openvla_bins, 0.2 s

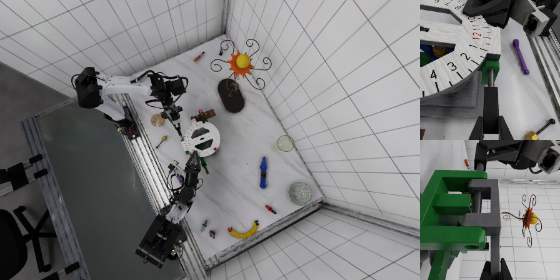R -70 66 826, 12 -98 16, -2 -16 -99, 9. L -160 -64 861, 28 88 38, -91 37 -20, 15. Camera 976, 0 -17 -98

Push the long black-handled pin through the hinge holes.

129 128 128 129 128 128 0 129 131 128 130 126 127 0
